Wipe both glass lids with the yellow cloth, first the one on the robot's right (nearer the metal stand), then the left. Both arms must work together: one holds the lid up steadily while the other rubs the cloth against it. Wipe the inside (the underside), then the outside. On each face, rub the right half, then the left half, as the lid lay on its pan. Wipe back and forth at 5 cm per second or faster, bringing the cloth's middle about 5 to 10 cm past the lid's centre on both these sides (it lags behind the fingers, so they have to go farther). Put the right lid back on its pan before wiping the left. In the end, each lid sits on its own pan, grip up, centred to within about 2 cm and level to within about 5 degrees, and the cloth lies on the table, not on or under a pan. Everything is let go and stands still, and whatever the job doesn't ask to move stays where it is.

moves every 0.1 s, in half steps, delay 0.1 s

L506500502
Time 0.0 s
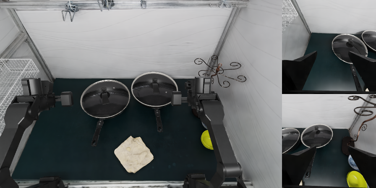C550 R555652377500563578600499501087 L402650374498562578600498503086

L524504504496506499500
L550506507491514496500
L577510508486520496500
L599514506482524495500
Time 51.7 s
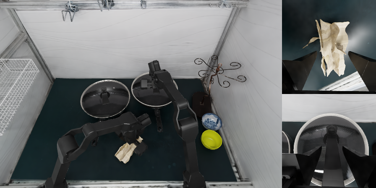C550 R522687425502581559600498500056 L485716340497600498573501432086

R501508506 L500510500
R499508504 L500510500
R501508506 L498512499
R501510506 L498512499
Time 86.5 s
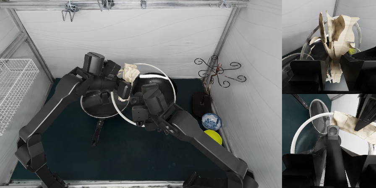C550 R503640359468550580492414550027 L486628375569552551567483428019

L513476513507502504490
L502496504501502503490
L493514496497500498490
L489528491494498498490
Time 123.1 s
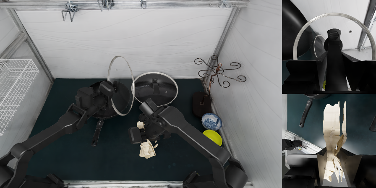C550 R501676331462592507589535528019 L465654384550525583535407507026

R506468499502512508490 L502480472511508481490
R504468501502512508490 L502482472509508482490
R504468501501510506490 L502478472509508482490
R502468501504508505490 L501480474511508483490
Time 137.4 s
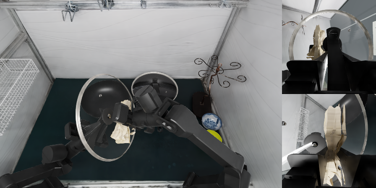C550 R479637332427562530567573513017 L465633327576443530445418484025

R517520504
R517520504501502496490
R518522502
R513514502
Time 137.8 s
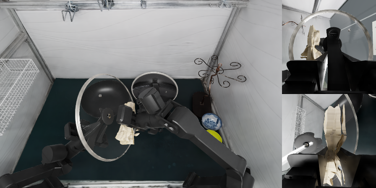C550 R483641333429564530569571513017 L465633326576443530445418484025

R501494498
R493476493
R491470492501498503490
R491474492499498504490
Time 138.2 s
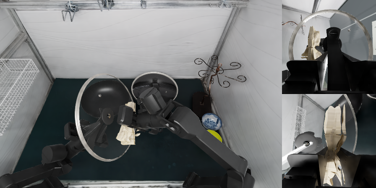C550 R483639332429563530569571514017 L465632326576442530445418483025

R492474494
R491472492499498504490
R498472492
R507476490501500503490
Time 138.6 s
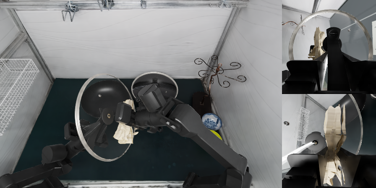C550 R481635331427562530567573514017 L465632326576442530445418483025

R506486494
R503496499
hold
hold
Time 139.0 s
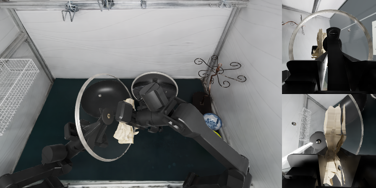C550 R482632330426561530566573514017 L465632326576442530445418483025

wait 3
R498510503
R493522507503498502490
R492526512
R493526510502500504490
R494524508502500504490
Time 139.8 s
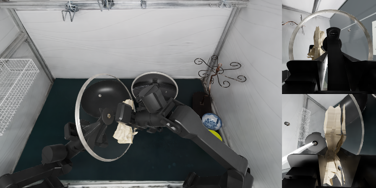C550 R481636332426560531566574515017 L465632326576442530445418483025

R493526510503500502490
R493522510503498502490
R503524507
R513526506499500497490 L499496497
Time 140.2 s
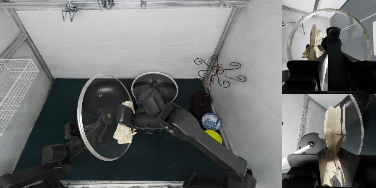C550 R480640333424557531564575517017 L465633327576443530445418484024

R520528506499502494490 L499496497
R504508501
R489488495502500501490
R482478495501498506490
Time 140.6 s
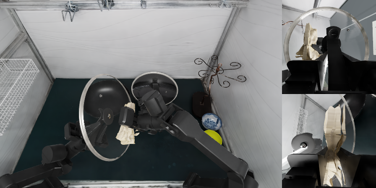C550 R482643334426559531565574516017 L465633326576443530445418484024

R482480495
R480478494499498504490
R479476491
R479476491501498506490 L502504501
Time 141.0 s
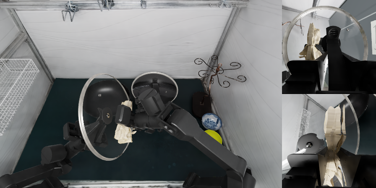C550 R479639333425557532564575517017 L465631326575441530444419482024

R478476490501496506490 L503506502
R479478491499496504490 L503506502
R493494496 L503506502
R506514502498500499490 L504506501
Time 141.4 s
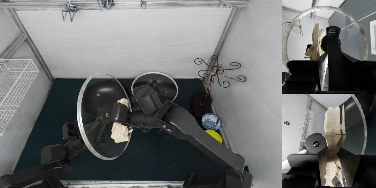C550 R476635332423555532562576518017 L464631326575441530443420482024

R514524504 L504506501
R515526503499500494490 L503504499
R517526504
R516524506501500496490
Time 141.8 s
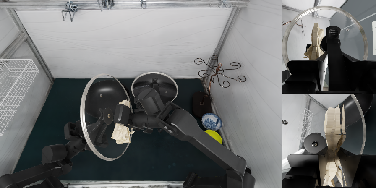C550 R478638333423556531562576517017 L465632326576443530445418484024

R516524506501500496490
R518524505499502494490
R518522505
R502502501
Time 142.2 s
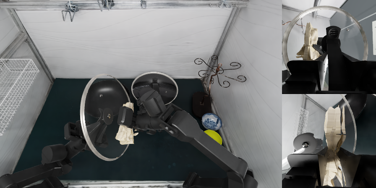C550 R482643334426559532565574516017 L465632326576443530445418483024

R488486497501498503490
R490472493
R498472492501500503490
R499472490499498504490
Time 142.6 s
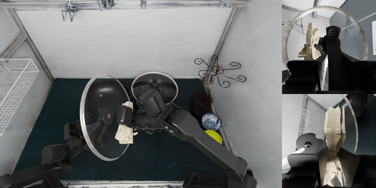C550 R481640333425558531564575517017 L465632326576442530445418483024

R501474491
R501470491502498504490
R501472491
R498474492501498503490
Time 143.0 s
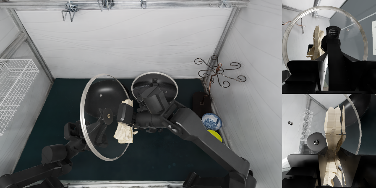C550 R481635331423556531562576518017 L465632326576442530445418483024

R501482496
R501494498
hold
hold
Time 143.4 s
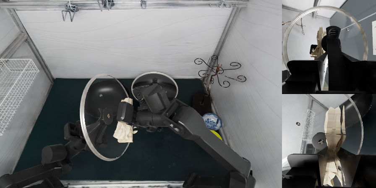C550 R481632331422555531561577519017 L465632326576442530445418483024

hold
R508492498499500504490 L503500509502494504490
R517486497498502506490 L509500516506490506490
R522480496497502508490 L511498519506488509490
R522480496497500508490 L511498517506488509490
R524482497498502506490 L509498518508486510490
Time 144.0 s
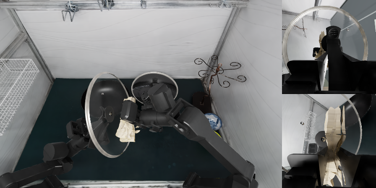C550 R484629330420552530558579517017 L467633329577445532450416478024

R525484495501502506490 L508496520509486508490
R526490501504506505490 L504496522511484509490
R529496507506508502490 L503496524511480512490
R529500510509510501490 L501496527511480512490
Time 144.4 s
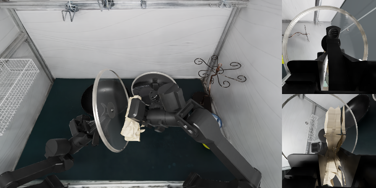C550 R489626330419549533556582516017 L468632333577449537459415468024

R529502510509510501490 L498496528511480512490
R528504509510510499490 L495496526511480512490
R529502510510512499490 L499498526512480515490
R531502508512510501490 L498496528512480515490
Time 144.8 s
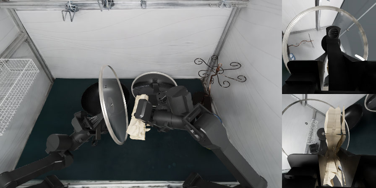C550 R495627332422546541557581517017 L468632339577453544472414457024

R529504510512512501490 L498492525513480516490
R529504507510510499490 L499494526513482516490
R528504509510512499490 L500496529512482518490
R528508512510512499490 L503496528512482518490
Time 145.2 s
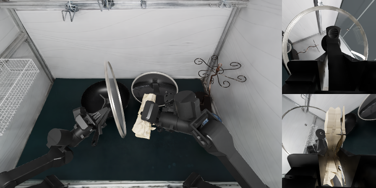C550 R500627334425543550558579519017 L468632345576458550489416447024

R526506508512510501490 L504496529513480521490
R529506510512512501490 L507496529514480522490
R526508508510512499490 L507494529513480523490
R527510511509514501490 L508494527515482524490
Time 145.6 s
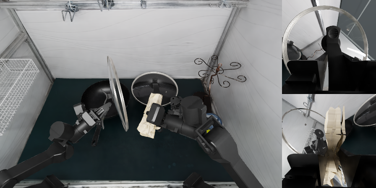C550 R506629335429539559560578520017 L469632351575465556508421439024

R525508509509512501490 L507498529514480526490
R524510511510512499490 L508498527516482527490
R522510510510510499490 L508500527516482530490
R521512512509510501490 L511498527518484531490
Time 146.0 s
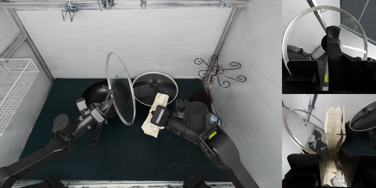C550 R510630337434535566561577520017 L470632356574473562528429435024

R521512512509512501490 L511498527517484533490
R517516511510510499490 L509498526518486534490
R517514511510510499490 L508500524517486535490
R515516510508510498490 L508500524517486535490
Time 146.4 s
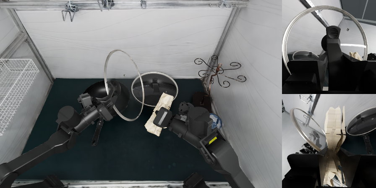C550 R515634340440530574563575521017 L472633362573484567552449431024

R515518510508510498490 L508502524517488535490
R512520511508508496490 L508504524516490537490
R508518510508506496490 L507504522516490537490
R504518508506506494490 L507504519515492539490
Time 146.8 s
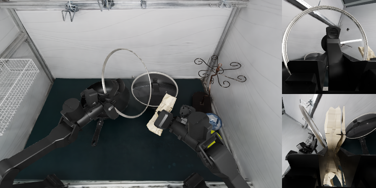C550 R517637342445527579566573521017 L474635367571496570567473431024

R502520508506506494490 L507506519513492538490
R500518507506506494490 L509508516513494538490
R498518506504504493490 L507510514514496540490
R496518507504502493490 L508508510514498540490
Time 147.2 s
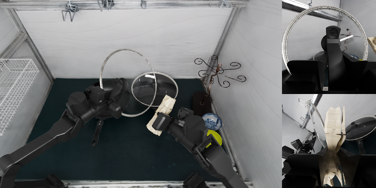C550 R517641343449526582569569521017 L475637370568508573573498432024

R493518507504502493490 L510508507513500538490
R491518506503502495490 L511510505513502538490
R491516506505502496490 L512510503512504539490
R489520505504502493490 L510510499512506539490
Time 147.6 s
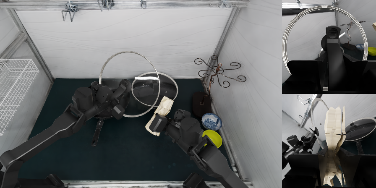C550 R516644344450526583572565523017 L477640372565521573569524432024

R488518504504500493490 L512510496513508538490
R488516504503500495490 L511510495513510538490
R488518504503500495490 L510510492513510538490
R486520503503500495490 L509508489513512538490
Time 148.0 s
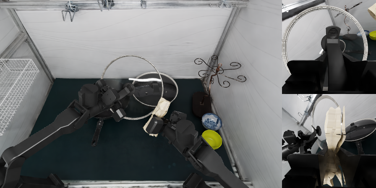C550 R513648345451525584575562525017 L479643371563533571554547430024

R487518501505500496490 L508508488513512538490
R488518499503500495490 L507508490513512538490
R488518499503500495490 L505510489511514538490
R487516501503500495490 L505510489512514537490
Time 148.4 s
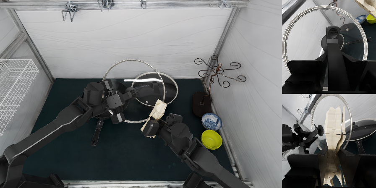C550 R511652345452525584577559526017 L480646369559544568532565431024

R487520501504500493490 L503508488512516537490
R485516504 L501506491510512528490
R484514509 L500502493507508519490
R488510511 L499500497504504512490
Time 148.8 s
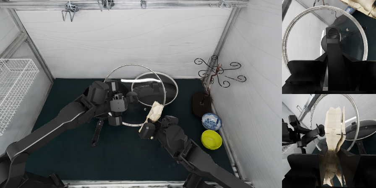C550 R508655346453524585579555528017 L481648367555553565509574433024

R491510511 L498496499503504507490
R491508511501502498490 L499498497502504504490
R491508511 L498498499502502504490
R492508509
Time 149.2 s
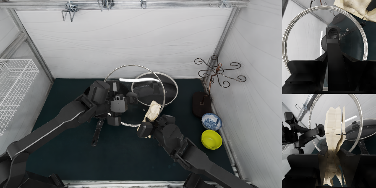C550 R506657348453524585579555528017 L481648367554554564504575434024

R494506508 L499496497501502503490
R494506508 L499496497
R493506507 L498496499501502503490
R494506506
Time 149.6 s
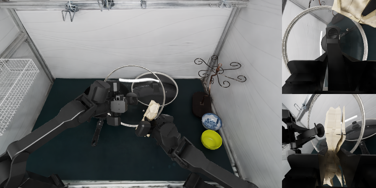C550 R505658350454524586579554527017 L481648367553555564501575434024

R494504506 L499498497503502502490
R496504507500502500490
R496506507 L499500502501502503490
R496504507 L498500499499502504490
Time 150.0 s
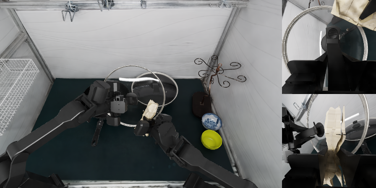C550 R503659351454524586580554527017 L480648367553555564500576435024

R496504507
R494504506 L500502500502500504490
R496506507
R496506507 L498502499502502504490
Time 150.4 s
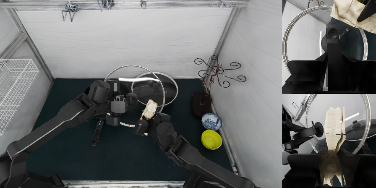C550 R503660352455524586580554526017 L480648367553556564498576435024

R497504505
hold
hold
hold
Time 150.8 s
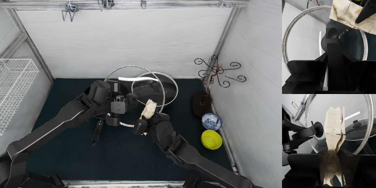C550 R502661353455524586580554526017 L480648367552556564497577436024

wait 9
R492508502503500499490
R483516503506498499490
R479520506506498499490
R483522508506498499490
R481522507507496500490
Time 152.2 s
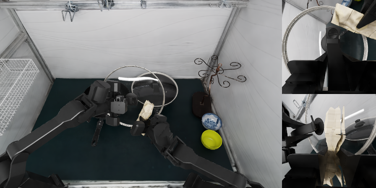C550 R499663354454522586579553529017 L480648367552556564497577436024

R479522506507496500490
R478524507506496499490
R485516504 L504498498
R503500507499502497490 L504498498
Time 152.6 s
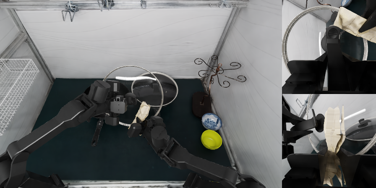C550 R495667355452517586578552534017 L479649368550557565496577436024

R512488508496504495490 L504498498
R515482510493506493490 L504498498
R515478510494506494490 L502498497
R517476511496506495490
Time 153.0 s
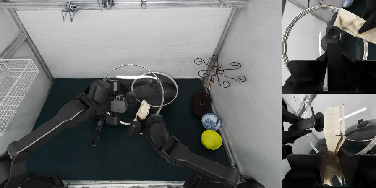C550 R496665356453522586581549532017 L480647368551555566498577437024

R517476514496506495490 L501504496
R519472515496508495490 L499506497
R522472517497510493490 L499510497
R521474516497508493490 L499510497
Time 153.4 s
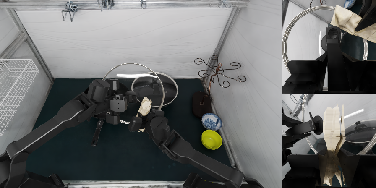C550 R498661358456527586583548528017 L480646368552554567500578437024

R519474515494506494490 L501510496
R508492506498504499490 L499510497
R497512498503500502490 L499508497
R488524492506498506490 L499508497
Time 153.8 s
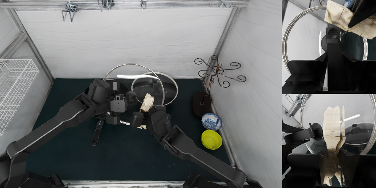C550 R501658359459529586585546525017 L480647368552555566498577437024

R488522489506496506490
R488522489506496506490
R487526491506496506490
R485528490504496505490 L501494498
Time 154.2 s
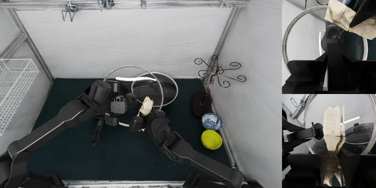C550 R499661358457523587583549528016 L479649368550557565496576436024

R485530490504494505490 L501494498
R485532490502494504490 L502494501
R485532490502494504490 L502492501
R497512498500498500490 L503492499
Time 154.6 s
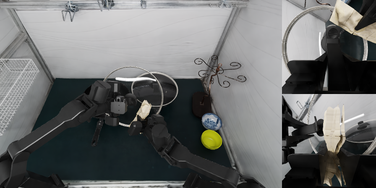C550 R496664356453516587579552534016 L479650367550558565495576436024

R510494507496504495490 L501494498
R514486512493506493490
R517486511493506493490
R518482512494508494490
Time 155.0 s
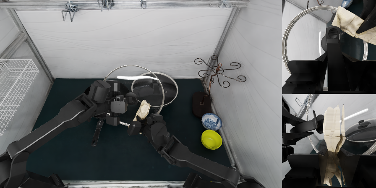C550 R496664356452520586580551532016 L480648367552555565497577436024

R520480513494508494490 L497504501
R522478514494510494490 L497508501
R522474514496510495490 L497510501
R521476516497506491490 L497512501497500505490
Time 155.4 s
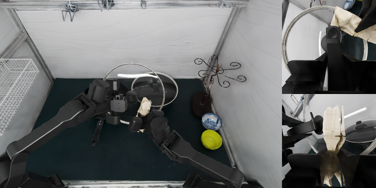C550 R498661357454526585582549529016 L480646368553554566500578437024

R521474519496504488490 L497512498497500505490
R518476517494504484490 L499514497
R518474517495504482490 L499514497
R517476518495498482490 L499514497
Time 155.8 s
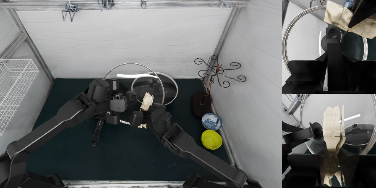C550 R501656360459534585587542525016 L480646368552554566500578437024

R517474518495492482490 L498514499
R515474517494490479490 L499512497
R514476519494488479490 L499512497
R514476519494486479490 L499512497
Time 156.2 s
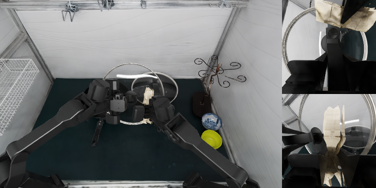C550 R504651363459542581590531530016 L480646368552554566500577437024

R511478517493486481490 L499510497
R507480519493488481490 L500512500
R501478520496486481490 L499510497
R499478519497484479490 L499512497
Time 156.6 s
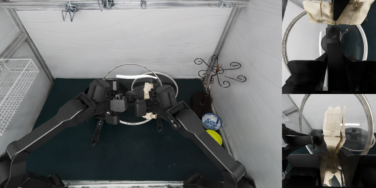C550 R505646366456552574590522538016 L479647368551555566500577436024

R497478519496486481490 L501510498
R497476519496486481490 L501510498
R498476521496486481490 L501510498
R494478520497488483490 L502508497
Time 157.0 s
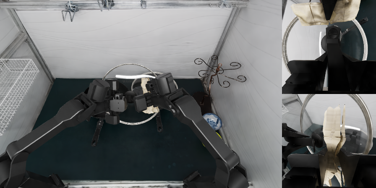C550 R504642369456560567587511548016 L479647368551555566500577436024

R489478519498494489490 L501508496
R489478519499498490490 L502510497
R488480518498498492490 L502508497
R485480519500498493490 L502508497
